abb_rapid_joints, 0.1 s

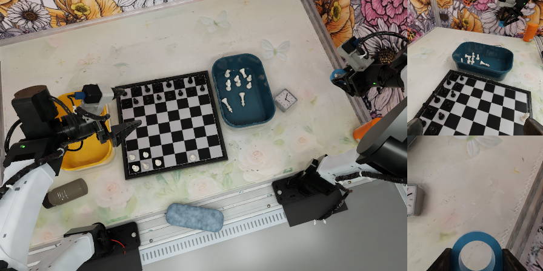R joints -50 88 61 -50 -33 -75, 265 -480 112, 54 20 -82, 45 -89 7, 47. L joints -6 72 47 -15 63 36, 282 121 219, 24 -93 -29, -97 -25 2, 91. Camera -3 14 792, 28 -8 -96, -27 -96 0
T_ROB_R: MoveAbsJ [-50.4,88.3,61.1,-50.3,-33.1,-74.5], vmax, fine, tool0;
T_ROB_R: g_MoveTo 46.7;
T_ROB_L: MoveAbsJ [-6.4,72.2,46.6,-14.8,63.4,36.0], vmax, fine, tool0;
T_ROB_L: g_MoveTo 91.1;

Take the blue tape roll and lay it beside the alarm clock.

T_ROB_R: MoveAbsJ [-50.7,89.2,59.8,-52.7,-34.2,-74.0], vmax, fine, tool0;
T_ROB_R: g_MoveTo 2.2;
T_ROB_L: g_MoveTo 92.2;
